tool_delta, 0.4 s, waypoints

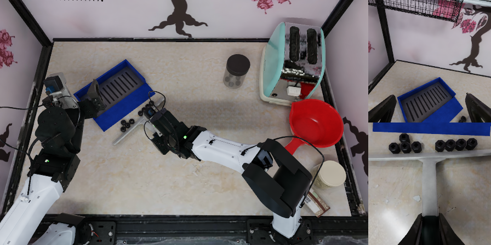R -79 828 310, -43 82 38, 69 4 72, 20. L -287 608 367, -10 18 98, 98 -14 12, 93. Camera 875, 0 92 40, 100 0 0

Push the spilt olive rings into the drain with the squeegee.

R532495539492495509480 L500500500
